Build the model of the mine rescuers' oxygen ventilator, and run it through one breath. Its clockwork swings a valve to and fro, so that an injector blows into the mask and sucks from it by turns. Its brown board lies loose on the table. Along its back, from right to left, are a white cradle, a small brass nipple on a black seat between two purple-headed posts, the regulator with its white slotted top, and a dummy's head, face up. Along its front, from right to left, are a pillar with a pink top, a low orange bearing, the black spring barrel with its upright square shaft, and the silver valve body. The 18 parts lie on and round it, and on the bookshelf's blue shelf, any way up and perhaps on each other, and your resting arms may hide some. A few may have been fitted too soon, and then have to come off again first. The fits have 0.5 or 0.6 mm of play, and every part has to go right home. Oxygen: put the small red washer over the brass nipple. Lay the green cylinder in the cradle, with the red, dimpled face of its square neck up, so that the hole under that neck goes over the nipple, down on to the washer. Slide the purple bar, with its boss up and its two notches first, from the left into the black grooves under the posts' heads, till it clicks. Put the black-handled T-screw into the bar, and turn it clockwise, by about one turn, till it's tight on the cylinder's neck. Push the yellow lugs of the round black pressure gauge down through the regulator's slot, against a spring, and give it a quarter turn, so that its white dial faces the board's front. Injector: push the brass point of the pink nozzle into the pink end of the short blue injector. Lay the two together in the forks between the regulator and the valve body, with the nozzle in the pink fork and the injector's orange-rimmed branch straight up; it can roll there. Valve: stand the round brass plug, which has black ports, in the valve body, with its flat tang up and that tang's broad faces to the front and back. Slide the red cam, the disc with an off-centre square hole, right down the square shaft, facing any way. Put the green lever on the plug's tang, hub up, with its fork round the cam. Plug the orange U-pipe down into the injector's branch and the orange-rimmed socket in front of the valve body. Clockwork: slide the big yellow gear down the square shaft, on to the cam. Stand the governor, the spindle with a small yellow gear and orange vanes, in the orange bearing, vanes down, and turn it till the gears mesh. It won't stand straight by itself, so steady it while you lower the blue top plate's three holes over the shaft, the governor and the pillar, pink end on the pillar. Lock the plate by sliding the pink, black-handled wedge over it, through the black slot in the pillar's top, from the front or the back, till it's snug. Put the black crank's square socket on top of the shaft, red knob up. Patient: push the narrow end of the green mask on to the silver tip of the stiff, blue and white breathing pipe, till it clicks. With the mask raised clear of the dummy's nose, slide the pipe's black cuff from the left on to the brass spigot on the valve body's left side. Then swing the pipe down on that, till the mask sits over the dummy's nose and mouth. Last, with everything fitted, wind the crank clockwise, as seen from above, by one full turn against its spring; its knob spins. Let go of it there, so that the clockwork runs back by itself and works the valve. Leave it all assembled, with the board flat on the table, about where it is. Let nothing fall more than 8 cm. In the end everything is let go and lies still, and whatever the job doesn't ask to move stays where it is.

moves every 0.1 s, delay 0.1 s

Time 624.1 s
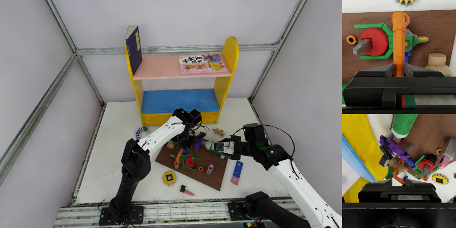C550 R556672337447570549480546413026 L511690344503600499411503546013

R554506486471552505500 L496509505501498503490
R554505485473553506500 L496508505500498503490
R554505485476554506500 L496507504500498503490
R554504485478554506500 L496507504500498503490
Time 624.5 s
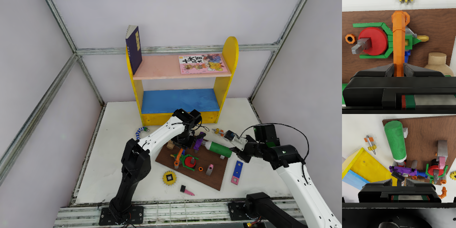C550 R572671336470579553435523428026 L511690344503600500411503546013

R555504485480554506500 L496507504500498503490
R556503485482555506500 L496507504500498503490
R557503484485555506500 L496507504500498503490
R557503484486554506500 L497507504500499503490
